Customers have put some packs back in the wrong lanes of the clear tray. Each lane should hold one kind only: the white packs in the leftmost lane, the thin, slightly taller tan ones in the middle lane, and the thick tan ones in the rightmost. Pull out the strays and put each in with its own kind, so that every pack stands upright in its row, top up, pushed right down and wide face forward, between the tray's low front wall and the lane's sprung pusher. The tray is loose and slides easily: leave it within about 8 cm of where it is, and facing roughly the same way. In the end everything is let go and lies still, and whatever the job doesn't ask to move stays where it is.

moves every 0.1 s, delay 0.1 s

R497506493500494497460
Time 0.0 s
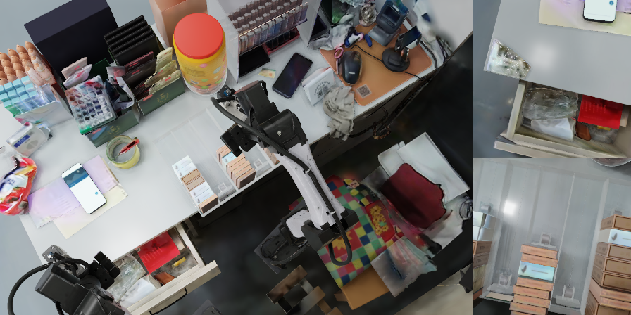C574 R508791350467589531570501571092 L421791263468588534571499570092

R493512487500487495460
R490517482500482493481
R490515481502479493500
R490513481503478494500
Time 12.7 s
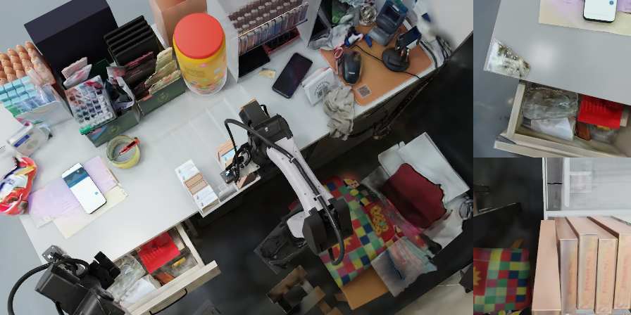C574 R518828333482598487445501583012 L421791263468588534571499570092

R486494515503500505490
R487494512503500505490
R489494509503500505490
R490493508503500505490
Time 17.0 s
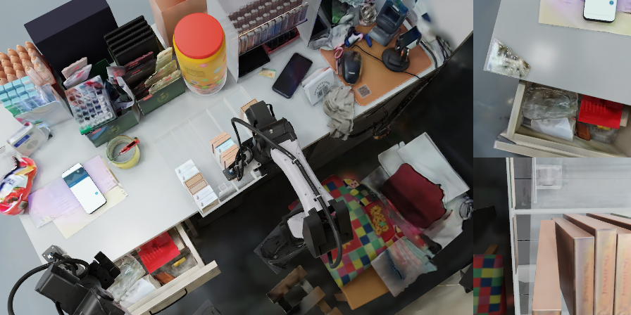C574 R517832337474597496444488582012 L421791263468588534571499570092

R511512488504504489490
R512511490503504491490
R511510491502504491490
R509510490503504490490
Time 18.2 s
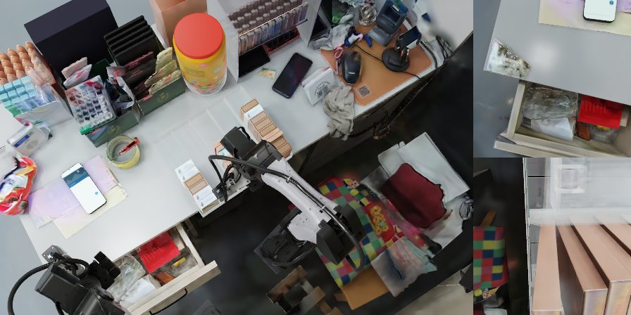C574 R514836331491599509442487581012 L421791263468588534571499570092

R509513493500503496490
R509510494500503497490
R509508495500502497490
R509507496500502497490
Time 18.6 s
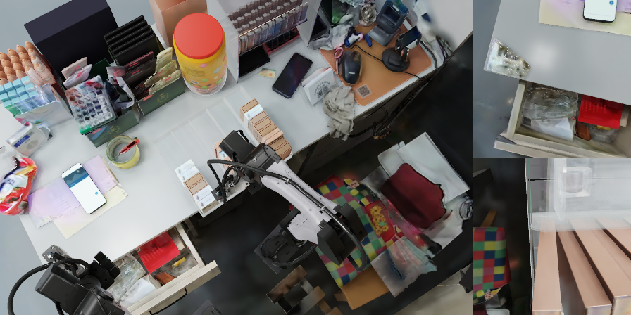C574 R514837330491599510443487581012 L421791263468588534571499570092

R509507496500502497490
R509507496500502497490
R509507496500502497490
R509506496500501497490
R508506496500501497490
R508506496500501497490
R507506496499501497490
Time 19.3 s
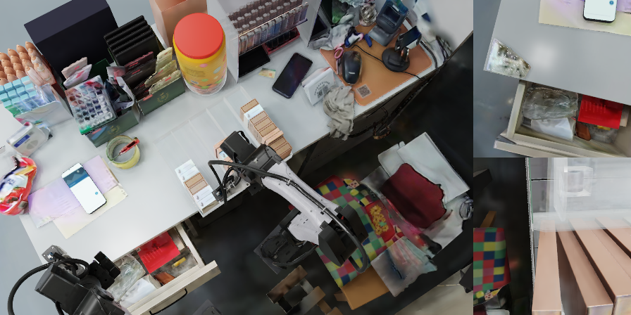C574 R515837330491599511444486581012 L421791263468588534571499570092

R507506496499501497490
R507506496499501497490
R507506496499501497490
R507506496499501497490
R507506496499501497490
R507506496499501497490
R506506497499501497490
R506506497499501497490
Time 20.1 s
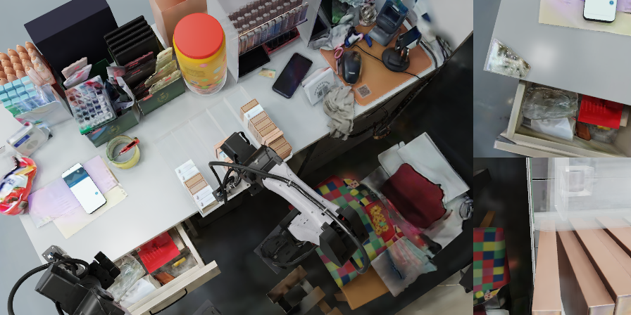C574 R515838330491599511444486581012 L421791263468588534571499570092

R505506497499501497490
R505506497498501497490
R505505498498501497490
R505506498498501497490
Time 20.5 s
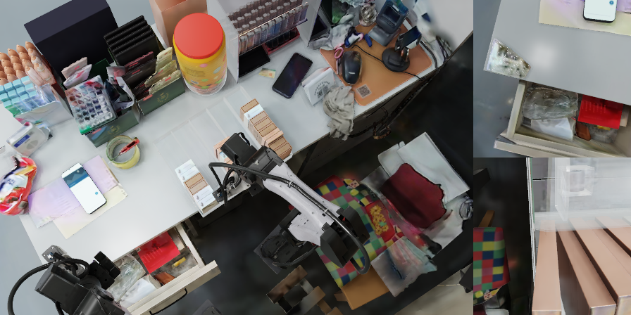C574 R515838330491599512444485581012 L421791263468588534571499570092

R505505498498501497514
R505505498498501497510
R505505498498501497507
R503503499
R503503499
